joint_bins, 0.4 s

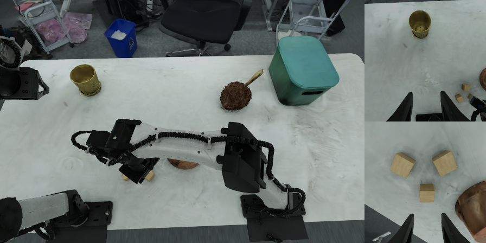R joints 75 127 113 -78 0 22, 113 96 82, -1 -4 -100, 80 -60 1, 40. L joints 11 77 97 -84 7 12, 274 344 298, 46 -3 -89, -4 -100 1, 39. Camera -59 -8 728, 46 -3 -89, -4 -100 1

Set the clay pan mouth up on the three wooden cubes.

128 127 127 129 128 127 109 128 128 128 128 128 128 108
